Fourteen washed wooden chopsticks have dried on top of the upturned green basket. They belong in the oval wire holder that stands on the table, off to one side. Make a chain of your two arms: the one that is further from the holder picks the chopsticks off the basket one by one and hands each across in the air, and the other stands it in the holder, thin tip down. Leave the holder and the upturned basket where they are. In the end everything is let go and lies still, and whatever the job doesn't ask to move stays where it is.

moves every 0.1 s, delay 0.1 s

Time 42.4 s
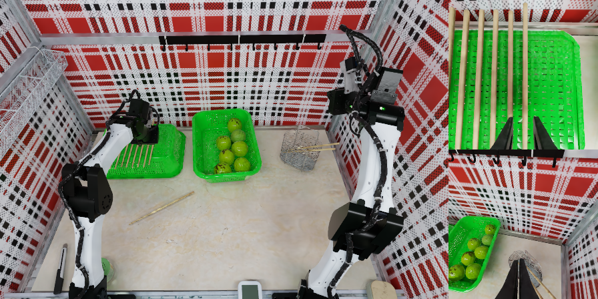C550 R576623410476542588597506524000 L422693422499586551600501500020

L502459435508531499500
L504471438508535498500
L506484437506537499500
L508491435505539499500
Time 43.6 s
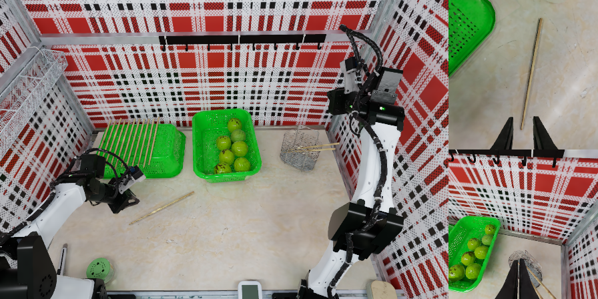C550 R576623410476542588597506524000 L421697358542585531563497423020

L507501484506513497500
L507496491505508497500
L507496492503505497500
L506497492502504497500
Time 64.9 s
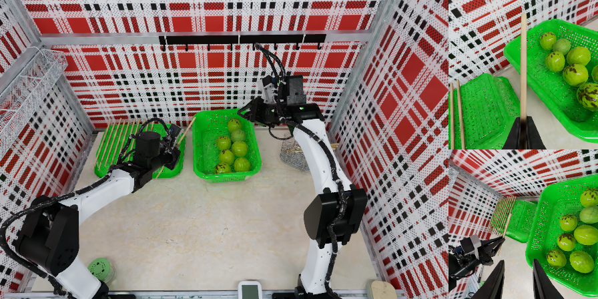C550 R507641405427548549567567532030 L455674401532545583584526453006

R459494484484495510500 L532450470522517499496
R471493487487497508500 L525456475519514498496
R486493491492499505500 L515464483514509498496
R496494494495500503500 L509471486510506497496
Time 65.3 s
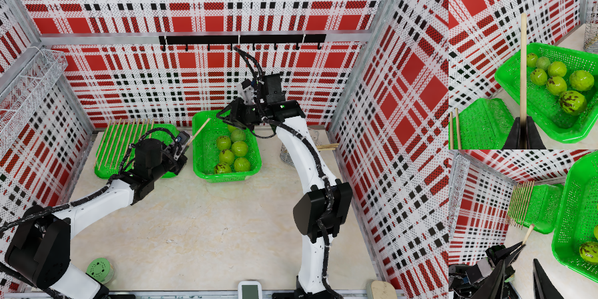C550 R492640401420547537557578526030 L464666394545533583575537445006

R500496496497500501500 L506474489507504497496
R501496497 L505475489506504496496
R502496497 L504476489506503496496
R501496498 L504476489505503496496
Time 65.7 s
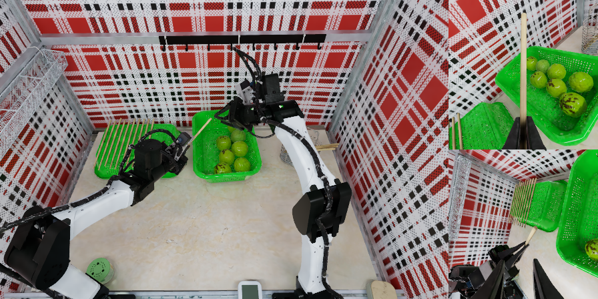C550 R492640400419547536556580523030 L465665394546531583574539445006

R501497498 L504479490505503496496
R501499499 L503486494503502497496
L501496497
L500504499
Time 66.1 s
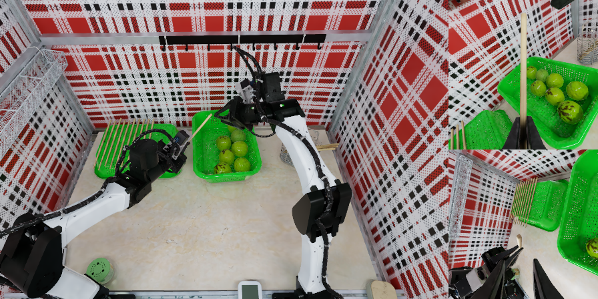C550 R492639399419547535556580523030 L466658391549524584574539445006

L500505500
L500504500
L500503501
L500503501
L500503501
L500503501
L500502501
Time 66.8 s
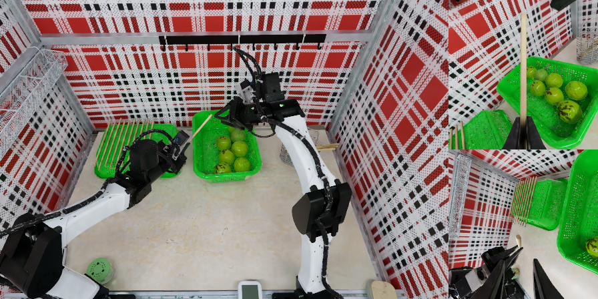C550 R492639399419547535556580522030 L466659391550524583574539445006

L500502500
L500502500
L500502501
L500502500
L500502500
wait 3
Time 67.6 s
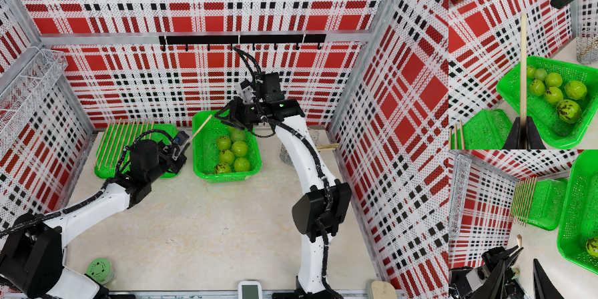C550 R492639399419547535556580523030 L466659391549525583574538445006

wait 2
R493503503
R486507506
R479512510
R474515511
R475514512
R479511513501503500500
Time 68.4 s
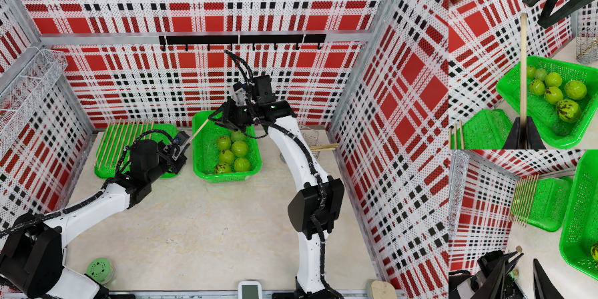C550 R486643401418547533556580524030 L466659391549525583574538445006

R485506512501504500500
R489502510501504500500
R493499508501504500500
R496499505501503500500
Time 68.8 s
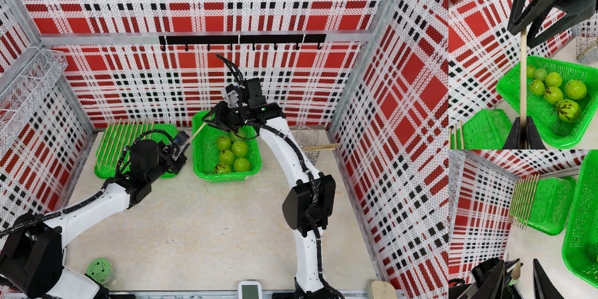C550 R481646403418547533556579524030 L466659391549525583574538445006

R498500504
R499500503
R499501503
R499501502499503500470
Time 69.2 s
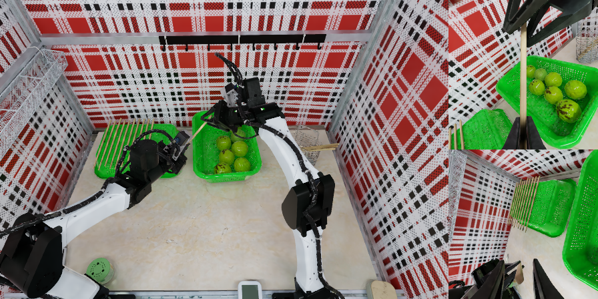C550 R480646404419547534556579525030 L466659391549525583574538445006

R499501502499502500470
R498501501499501500489
R499501501499501500493
R499501501499501500493
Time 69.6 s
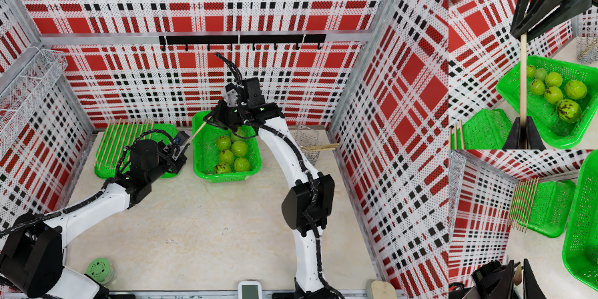C550 R480646404419547535556579524008 L466659391549525583574538445006

R499501500499501500493
hold
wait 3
L500499500501500501516
L500499500501500501516
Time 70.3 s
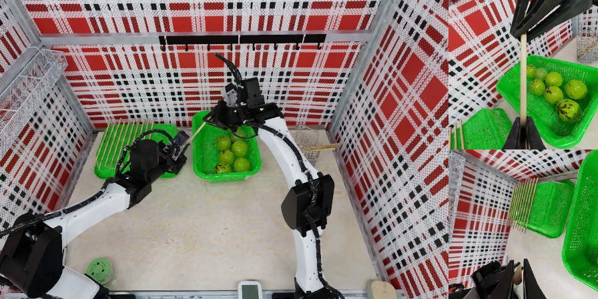C550 R480646404420547536557579523008 L466660391549525583574538445007

L501499500501500500512
hold
R502500501
R502500501
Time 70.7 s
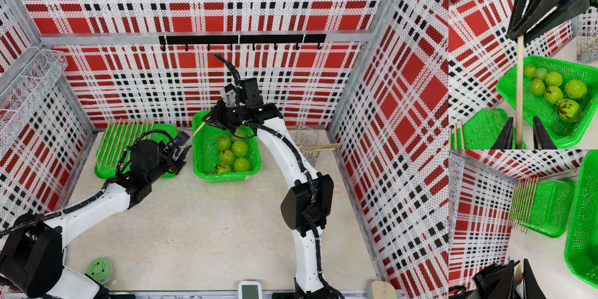C550 R479646404419547536556580521008 L466660391549525583574539445020

R509497500503500498493 L494490493499499500500
R516494500505500497493 L489481485497497499500
R529489499507502494493 L477489495491491498500
R543484498509504491493 L467495508486485496500
R562476496511506488493 L459508522482480495500
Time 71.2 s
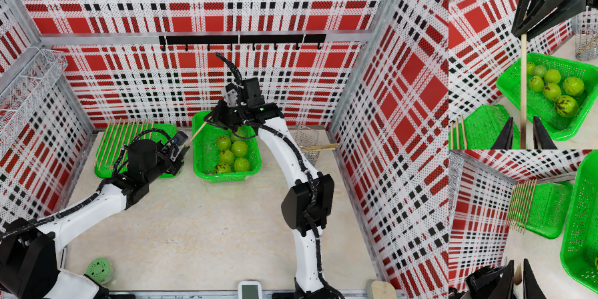C550 R482647406421548537559577524008 L464658389547529583575536445020

R573466491514507485493 L454522529477477495500
R578460487517507484493 L453535530474476496500
R579459486518507482493 L455539529472476496500
R578461486518507481493 L454537527473476496500
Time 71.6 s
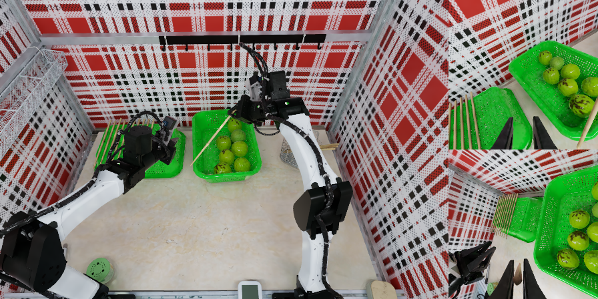C550 R504640408431552550570566527008 L453661399532541585587524456020

R578466487517507481493 L454533526474476495500
R578471489516507480493 L453533524474476495500
R578473489516507480493 L454534522473476495500
R577474490517507480493 L454535520473476495500
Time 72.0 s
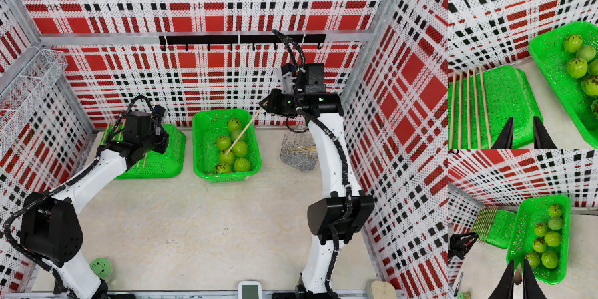C550 R529632409446553565582548529008 L440668411516559580596511473020

R577475490518506480493 L455536518472476496500
R575478491518506480493 L457538514474478497500
R574481495518506480493 L459539510477481497500
R563485498516505481493 L463543505480485498500
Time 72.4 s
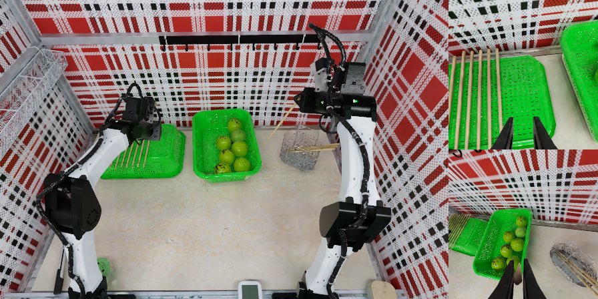C550 R555627409462550578592528526008 L428676423504573568600503492020

R555486500515504483493 L466543505484489499500
R538486498513502486493 L473538504489493499500
R528486497511501489493 L479532503492495499500
R514485494509500492493 L487519500495497499500
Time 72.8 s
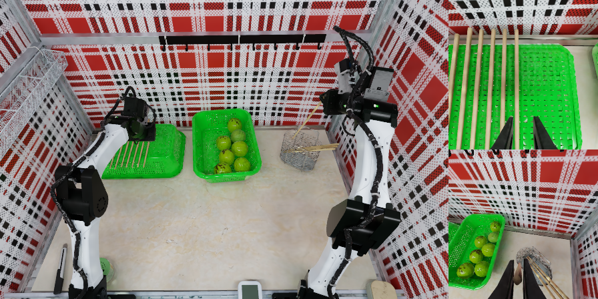C550 R574627411474546585597512523008 L419688427498581559600502502020

R505484492507499495493 L493510499497498499500
R499485491505499497493 L496504499
R498485490504499498493 L496502498
R498486490504499499493 L496502499
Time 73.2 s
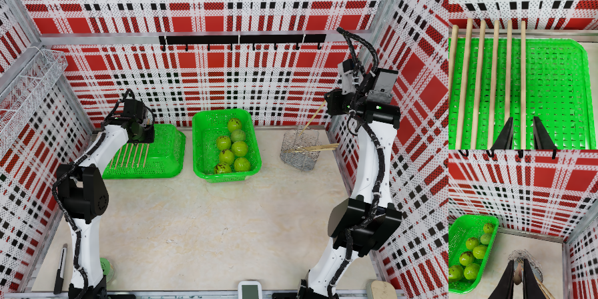C550 R576627412476544587597507523008 L417691427497582557600502503020

R498486490504499499493 L496502498
R498487491503499499493 L496502499
R499491494 L497502498
R500498498 L498502498
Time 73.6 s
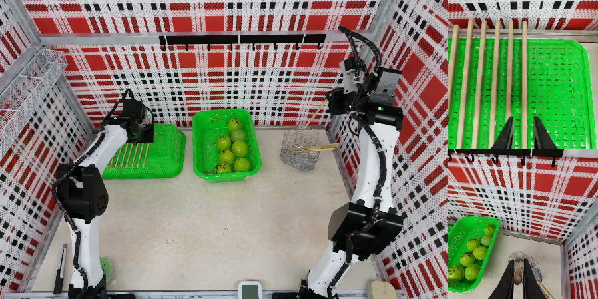C550 R576623410476541588597505524008 L417691427497582557600501503020

R500502500 L499503498
R501503501 L500502498
R501503501 L500502499
R501503501
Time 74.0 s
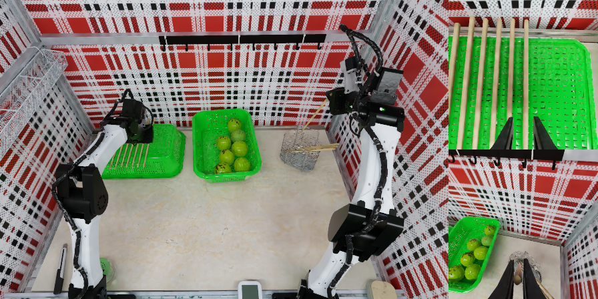C550 R576623409476541588597505524008 L416692427497583556600501504020

R500503501
R500503501
R500503501
R500503501
R500503501
R500513505499500501493 L501505503
R500523509498500502493 L502511505
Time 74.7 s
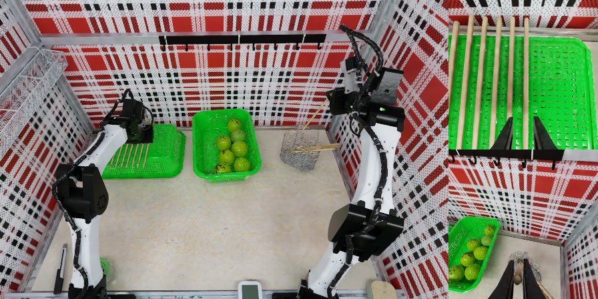C550 R576623409476541588597505524008 L416692427497583556600501504020

R499539514497500504493 L502515508
R498545518498500505493 L503515510
R498546521499500506493 L503512512
R498543522500500506493 L503507513503500500500
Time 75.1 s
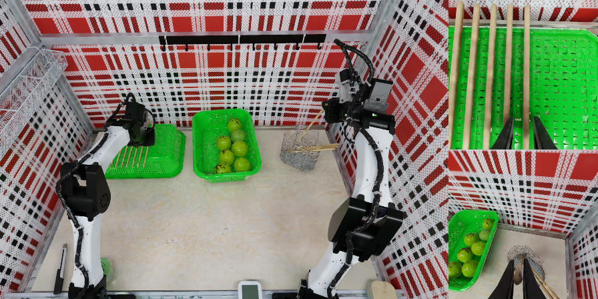C550 R577637412475546585597510523008 L416698427497585553600501504020

R498538523501499505493 L503503513504500500500
R497539524500499505493 L503504510503501500500
R496537521500499505493 L502504507
R494533518500499505493 L502504504
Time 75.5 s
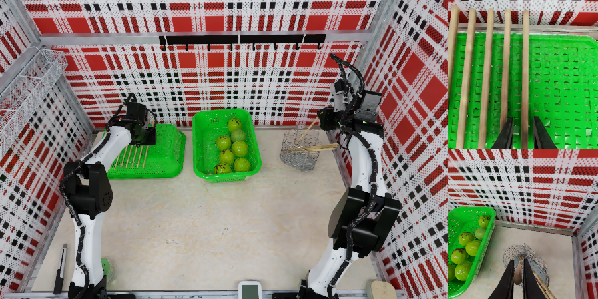C550 R578650417473547584596514523008 L417699430497583555600501504020

R493527515500499505493 L502503503
R493523514500499504493 L502504502
R494517511500499503523 L502504502500500500480
R494513508500499503523 L502504502500500500480
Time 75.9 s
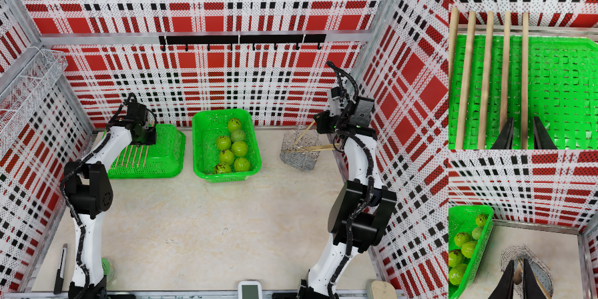C550 R578658421472547584596517523010 L417699431497583556600501504013

R494509505499499502518 L502504501500501500494
R494508504 L501504500
R494509503 L501504500
R494509503 L501503500
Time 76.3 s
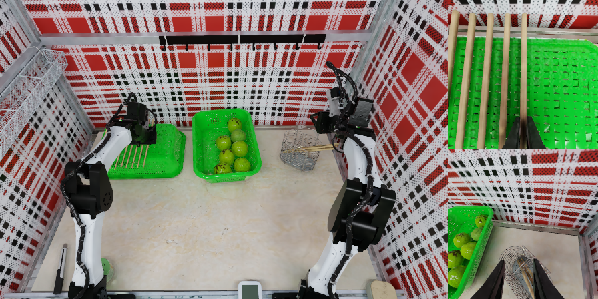C550 R577658421471546584596518523030 L417699431497583556600501504006

R495493501 L501493499502500500496
R498477498499499502500 L501482498503500500496
R478468491495497506500 L508466491509504501496
R457464484492494510500 L515449484514507502496
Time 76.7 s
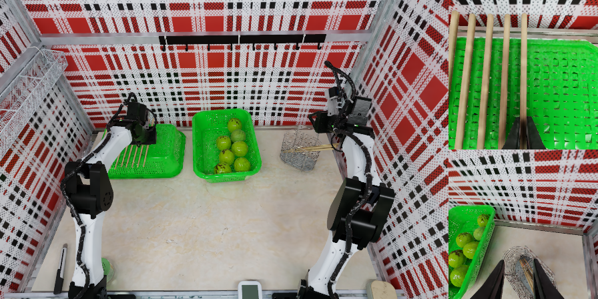C550 R576657422470547583595520524030 L417699431497582557600501504006

R436476478487492514500 L527442473519513503496
R425484473483491516500 L541434470525519504496
R425482469483492516500 L548430471530522504496
R428476468484493516500 L549429475532523503496
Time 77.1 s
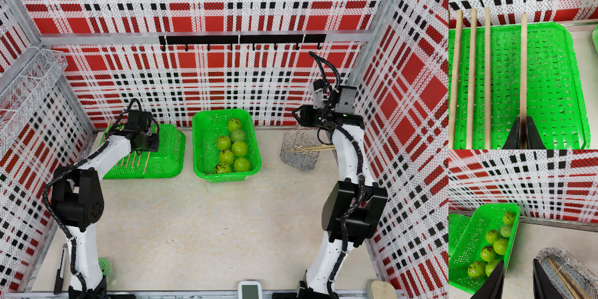C550 R556652419456551574589534530030 L425694420502578563600504492006

R430472468485493516500 L548431477533523503496
R430470468486493516500 L546434476533523503496
R431471469486493516500 L547436473532523503496
R431475470485494517500 L547435471532523503496
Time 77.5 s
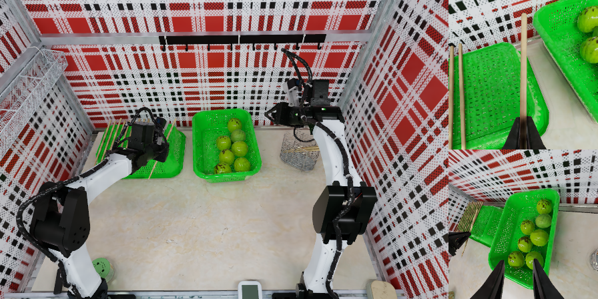C550 R531648413441554560579552532030 L440684410517563576595512470006

R432477471484494517500 L547433469532523502496
R432480473483494516500 L547434467532523502496
R438482477484494515500 L543437468530522501496
R443487481484495514500 L540441470528520501496
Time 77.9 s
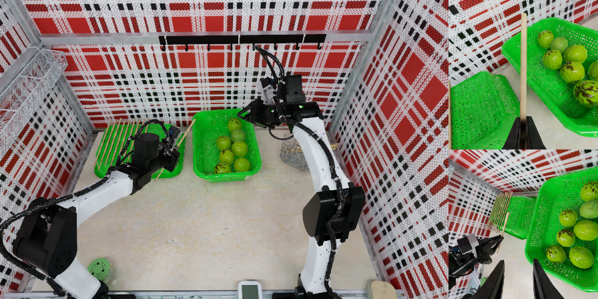C550 R507642404427550547567568531030 L456675399534546582584524452006

R459494485486497511500 L530448476524516500496
R470495489488498508500 L522453480520512499496
R486493495493500505500 L511461487516507499496
R495492498497500503500 L504466491512504498496
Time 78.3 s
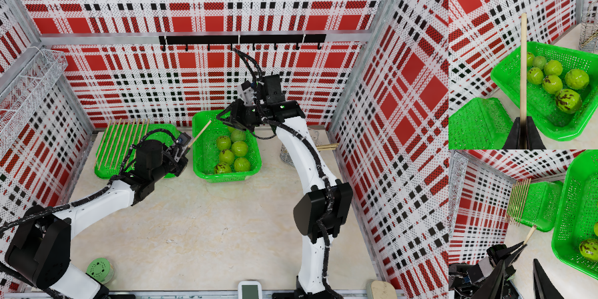C550 R492641400420548536558578525030 L466668393546534582575535443006

R501494498 L501469493510502497496
R502494498 L500471493508502497496
R502495498 L499472493507501497496
R502495499 L499473493507501497496
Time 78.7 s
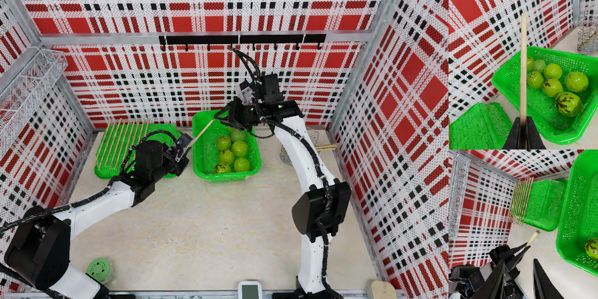C550 R491640400419547535556579523030 L466666393548531582573537443006

R502496499 L499476494506501497496
R502497499 L500485496504501498496
L501496499
L501503500
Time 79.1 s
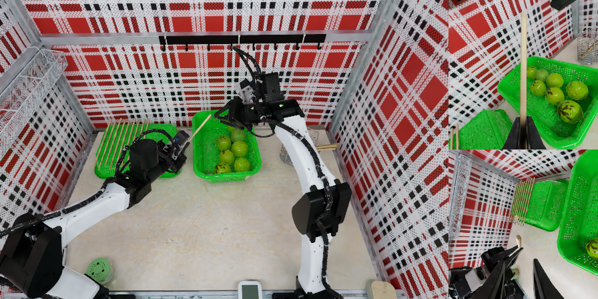C550 R491639399419547535556580524030 L466658391549524584574539445006

L500505500
L500505500
L500504500
L500503501
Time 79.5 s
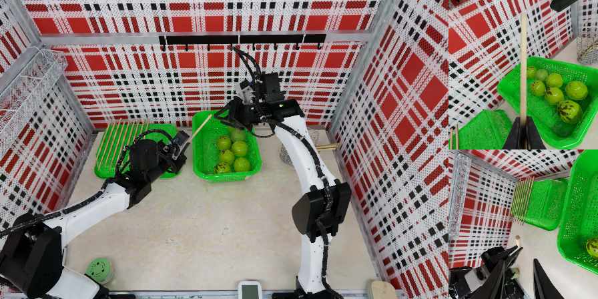C550 R491639399419547535556580523030 L466659391549524584574539445006

L500503501
L500503500
L500503500
L500503501
L500503500
R493503503 L500503500
R485506506 L500503500
R479510510501501500500 L500503500
R473513513 L500502500
R474513514 L500502501
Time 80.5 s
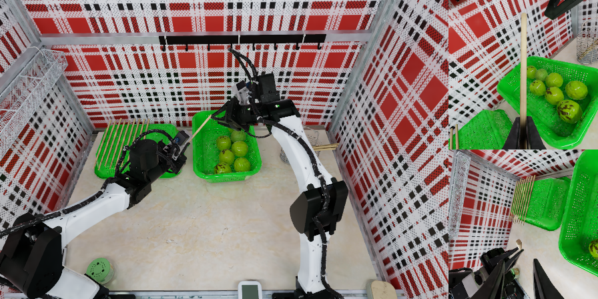C550 R488641400418547533556580523030 L466659391549525583574539445006

R478511516502503500500
R485507515502504500500
R488503513503504500500
R493499510503503500500
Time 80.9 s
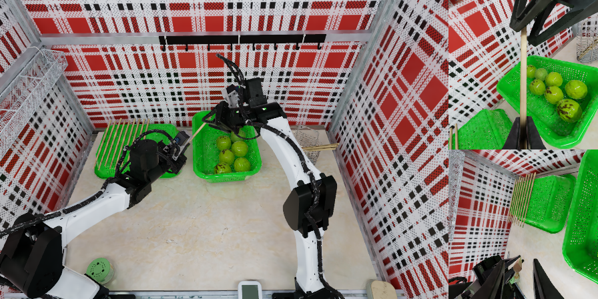C550 R481646402419548533556580522030 L466659391549525583574539445006

R495497508503503500500
R497497507503502500500
R498499506
R498499505
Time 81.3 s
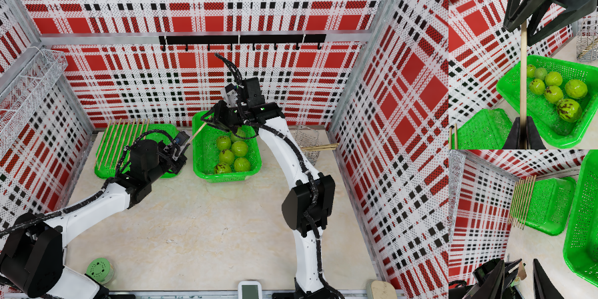C550 R480646403419548534556579523030 L466660391549525583574539445006

R498500505502502500470
R498500505501502500470
R498500503501501500488
R497499502501501501493
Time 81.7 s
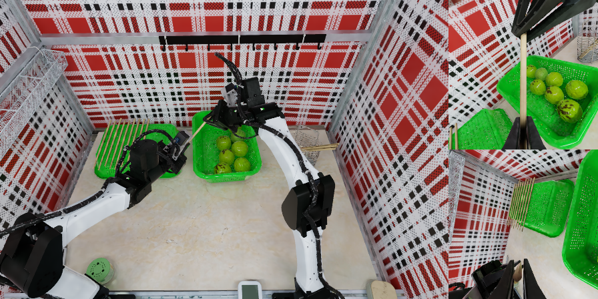C550 R480646404420548535557579523008 L466660391549525584574539445006

R498499502501501501493
R498499502501500501493
R498499501 L502499499
R499499501 L502499499
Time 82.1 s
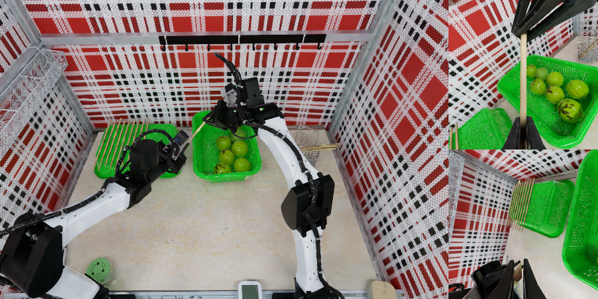C550 R480646404420548536557579523008 L466660391549525584574539445006

L502499499
L502499499
L502499499
L503499498
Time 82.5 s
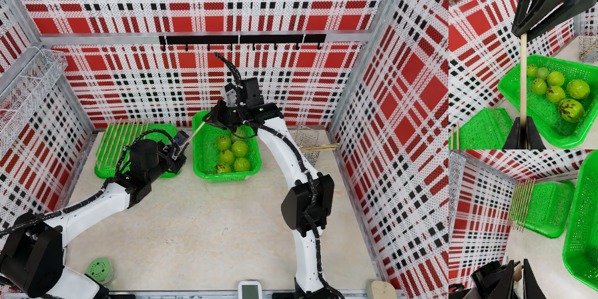C550 R480646404420547536557579524008 L465660392548525584574539446006

L503499498
L503499498
L503499498
L503499498
L503499498
L503499498
L503499498
L503499498500501500516
L502500498500501500516
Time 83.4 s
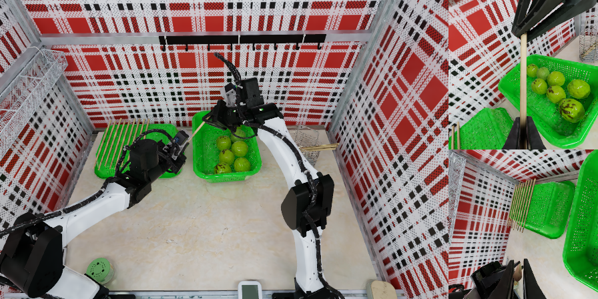C550 R480646405419547536557579524008 L465659392548525584574539446007

L502500499500501500512
R500501498
R500501498
R500501498
R507498498500501498493 L493490493499498499500
R514496498502501496493 L487481485497497499500
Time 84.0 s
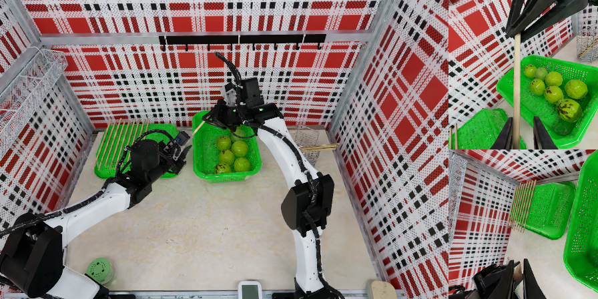C550 R480645405419546536556579524008 L466660391549526583574539445021

R529491498505503493493 L474489495491490498500
R543485498508505490493 L461498510486484496500
R564477498512508486493 L450512527482477496500
R577470494514509483493 L441527536478472497500
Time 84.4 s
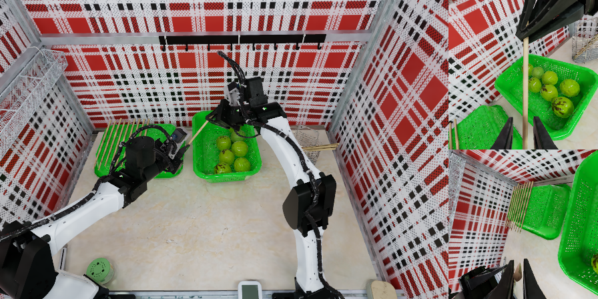C550 R485645406421548539559577526008 L464656389548530582576533443021

R582467490516509481493 L439537539475470498500
R582470488515509479493 L438540537474470498500
R582475489515509478493 L436537535474469498500
R582478490514509478493 L435534534475469498500
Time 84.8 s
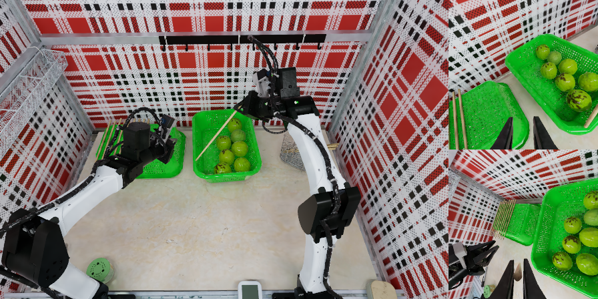C550 R509635407432549555571563530008 L451663400534547581587518454021

R583479490515509477493 L436534532475469499500
R582478490515508477493 L435537530475469499500
R581479491516508477493 L435539528474470500500
R580480492516508477493 L434539525474470501500
